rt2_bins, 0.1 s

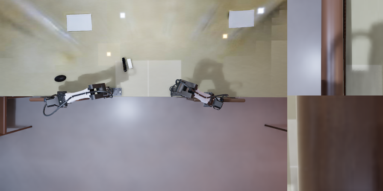R -58 -518 33, 2 -32 -95, -100 0 -2, 74. L -58 647 176, 0 49 -87, 100 1 0, 75. Camera 6 0 1468, -3 1 -100, 0 -100 -1

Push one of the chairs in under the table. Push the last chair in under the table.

0 129 132 134 129 128 129 46 128 128 128 128 128 128 47
